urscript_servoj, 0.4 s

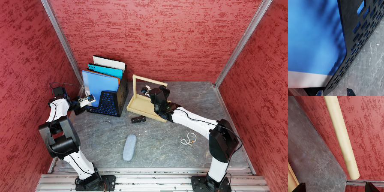R joints 43 107 84 -6 46 -46, 458 -43 241, 93 -12 -34, 26 -41 87, 71. L joints 29 105 82 -45 35 91, 412 418 143, 54 -36 -76, -82 -42 -38, 28. Camera -110 66 895, 63 -1 -78, 0 -100 2
servoj([0.7497, 1.8716, 1.4597, -0.0985, 0.8047, -0.7992]) # right
rq_move(61) # right
servoj([0.5144, 1.8286, 1.4275, -0.7874, 0.6151, 1.5845]) # left
rq_move(178) # left

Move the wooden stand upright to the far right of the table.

servoj([0.7731, 2.0531, 1.7531, -0.2124, 0.8370, -1.0302]) # right
rq_move(64) # right
servoj([0.5118, 2.0014, 1.7180, -1.0860, 0.4987, 1.8519]) # left
rq_move(179) # left
